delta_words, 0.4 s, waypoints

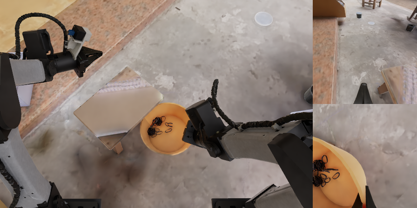R 115 751 241, -17 91 37, 93 27 -25, 3. L -187 641 473, 78 37 51, 56 -4 -82, 0. Camera 862, 0 91 42, 100 0 0

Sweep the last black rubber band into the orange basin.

R right 18 up 30 near 33 tipright 1 close 3 L right 0 tipaway 0
